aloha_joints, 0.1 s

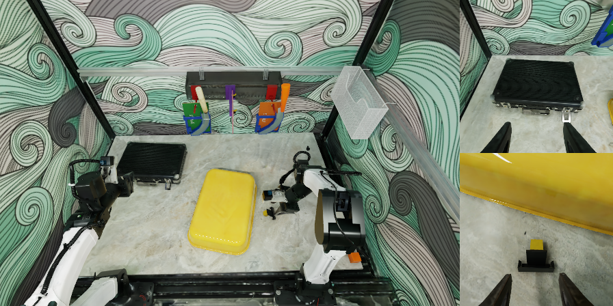R joints -4 101 64 -58 -29 -102, 291 -240 64, -4 49 -87, 99 10 1, 47. L joints 6 54 40 -10 5 2, 338 325 230, 91 1 -42, 1 -100 0, 52. Camera -126 -55 908, 64 0 -77, -1 -100 0
[0.112, 0.934, 0.693, -0.179, 0.083, 0.036, 0.57, -0.067, 1.762, 1.118, -1.014, -0.505, -1.778, 0.51]

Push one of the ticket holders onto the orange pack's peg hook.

[0.112, 0.934, 0.693, -0.179, 0.083, 0.036, 0.57, -0.069, 1.758, 1.110, -1.010, -0.512, -1.775, 0.52]
